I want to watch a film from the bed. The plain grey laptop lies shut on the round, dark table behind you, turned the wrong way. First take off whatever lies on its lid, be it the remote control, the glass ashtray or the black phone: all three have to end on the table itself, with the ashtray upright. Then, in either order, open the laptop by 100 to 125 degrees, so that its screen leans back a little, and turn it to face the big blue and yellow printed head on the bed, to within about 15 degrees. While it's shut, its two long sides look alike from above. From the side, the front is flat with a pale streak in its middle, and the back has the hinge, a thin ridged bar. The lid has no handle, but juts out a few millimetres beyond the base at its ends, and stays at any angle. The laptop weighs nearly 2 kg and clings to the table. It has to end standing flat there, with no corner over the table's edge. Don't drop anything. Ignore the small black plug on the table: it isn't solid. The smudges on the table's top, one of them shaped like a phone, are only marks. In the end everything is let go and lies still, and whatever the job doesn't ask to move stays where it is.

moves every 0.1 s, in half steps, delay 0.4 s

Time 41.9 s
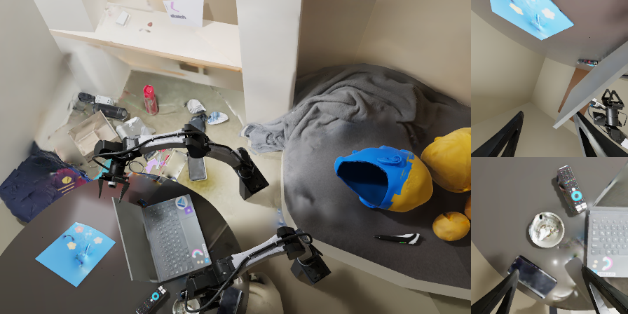C563 R470923321463592486464500593091 L383904408479531407593535491071

L498546610511508507506
L515536612512506509514
L531526605513502511512
L528518579513500513510
L517520560513500518505
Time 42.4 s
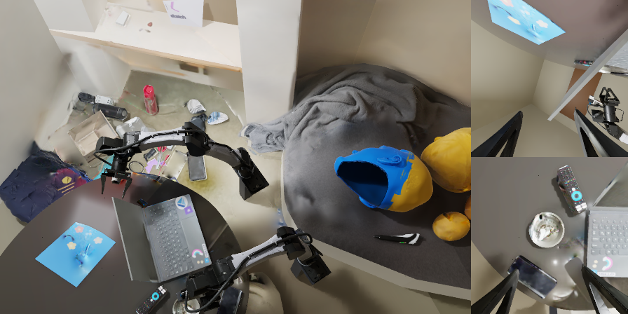C563 R470923321463592486464500593091 L384907415480533408595530491074

L505530536514500515500
L499538522512500509500
L496542516511502503500
L494544517512502500500
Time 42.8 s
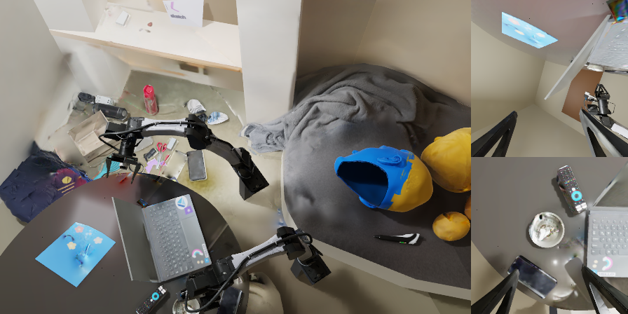C563 R470923321463592486464500593091 L390905430479533408595529489090

L494544517513504499500
L491542517512504500500
L490542515511504498500
L491532512511504498500
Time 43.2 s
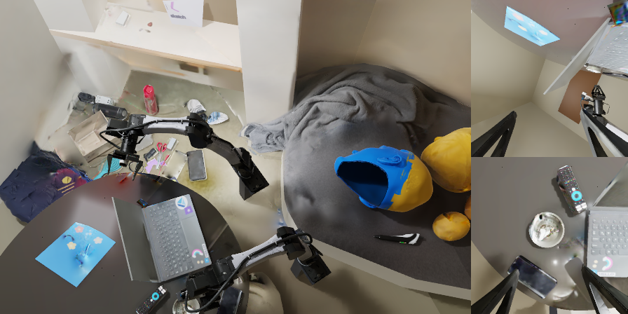C563 R470923321463592486464500593091 L391904431478532408593534490091

L492524507509502499500
L493520504
L497516502
L496512500
